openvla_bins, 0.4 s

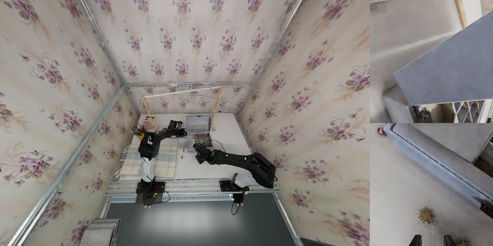R 113 278 865, -29 25 92, 79 -48 38, 21. L 18 106 978, 78 19 60, 62 -29 -73, 0. Camera 886, 0 -64 -77

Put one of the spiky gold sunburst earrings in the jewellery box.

128 128 128 126 126 125 59 128 128 128 128 128 128 0
